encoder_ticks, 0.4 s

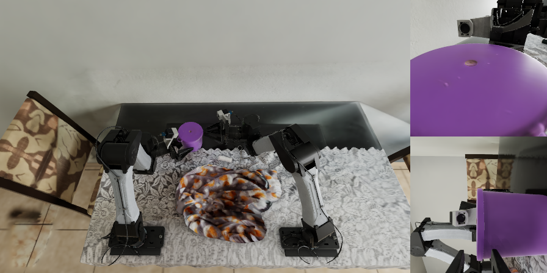R joints 27 135 69 65 -61 88, 395 57 101, 4 100 -1, 1 -1 -100, 30. L joints -2 128 38 76 62 13, 386 146 46, 42 -90 -11, -91 -42 -1, 93. Camera -81 42 869, 51 2 -86, 1 -100 -2
2352,3589,2835,2786,1355,3051,30,2020,3500,2481,2909,2751,2195,93

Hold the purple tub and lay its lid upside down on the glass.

2361,3605,2854,2776,1363,3052,10,2020,3501,2484,2907,2751,2195,60
